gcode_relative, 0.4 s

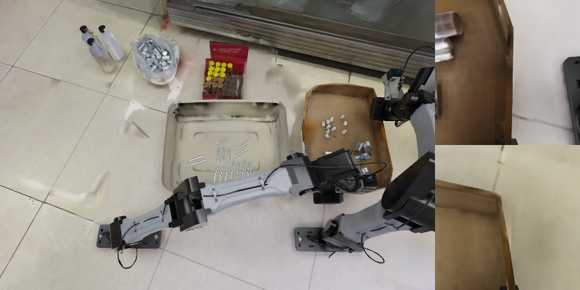R 391 -471 126, 48 -3 -88, -5 -100 0, 4. L 131 -306 135, -3 -63 -77, -100 6 0, 5. Camera -4 3 851, 35 4 -94, 1 -100 -3

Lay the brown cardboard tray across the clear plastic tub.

T1 G91 G1 X-0.1 Y0.3 Z0.7 A0.3 B-0.2 C0.1 S0.0
T2 G91 G1 X0.4 Y-0.1 Z0.3 A0.0 B-0.2 C0.1 S0.0
